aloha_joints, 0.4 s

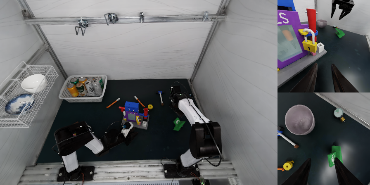R joints 3 88 67 -50 20 54, 339 -340 124, 32 -32 -89, -80 -60 -7, 57. L joints -57 107 22 68 1 -5, 223 -36 58, 51 -81 -29, -83 -56 10, 33. Camera -138 -58 879, 65 -1 -76, -2 -100 -1
[-0.996, 1.860, 0.380, 1.184, 0.022, -0.088, 0.37, 0.053, 1.542, 1.165, -0.872, 0.343, 0.950, 0.64]

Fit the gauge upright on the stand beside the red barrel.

[-0.996, 1.860, 0.380, 1.184, 0.022, -0.088, 0.37, -0.284, 1.518, 0.806, -0.097, 0.271, 0.347, 0.65]
